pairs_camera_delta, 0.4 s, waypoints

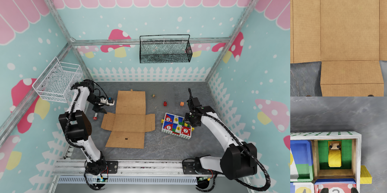R 309 178 830, 9 40 91, 95 23 -19, 24. L -272 88 846, 42 55 72, -6 81 -59, 56. Camera 881, -1 -59 -80

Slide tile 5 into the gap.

R: position x=-7 y=-9 z=+2 rotation rx=+0.6 ry=-0.1 rz=+0.7 grip=-1 | L: position x=+0 y=-1 z=+1 rotation rx=+0.1 ry=-1.2 rz=-1.5 grip=-1
